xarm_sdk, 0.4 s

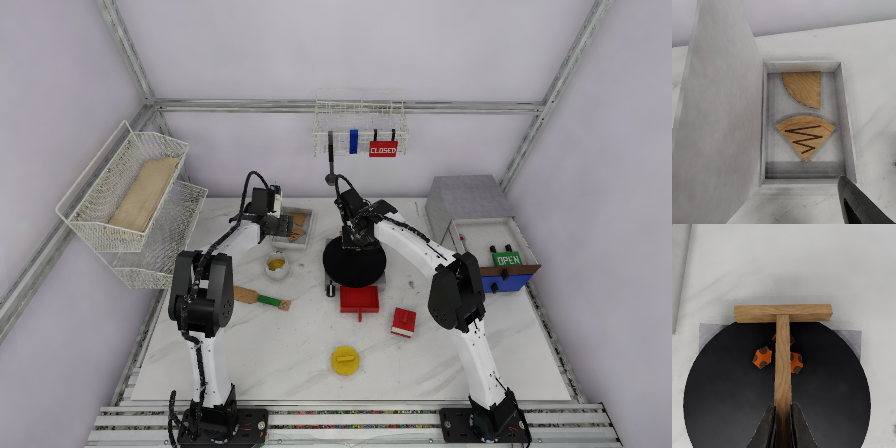R 460 -22 114, 42 2 -91, 6 -100 1, 11. L 536 228 110, 65 -9 -75, -14 -99 0, 74. Camera -126 54 890, 65 -1 -76, 0 -100 1
right.set_servo_cartesian([460.3, -22.0, 114.1, 179.7, -24.9, 3.4])
right.set_gripper_position(106)
left.set_servo_cartesian([536.0, 227.8, 109.6, 179.9, -41.3, -7.8])
left.set_gripper_position(684)

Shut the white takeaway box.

right.set_servo_cartesian([462.9, -20.6, 111.5, 179.7, -25.7, 3.3])
right.set_gripper_position(0)
left.set_servo_cartesian([528.0, 197.8, 90.5, 179.6, -39.7, -6.1])
left.set_gripper_position(688)
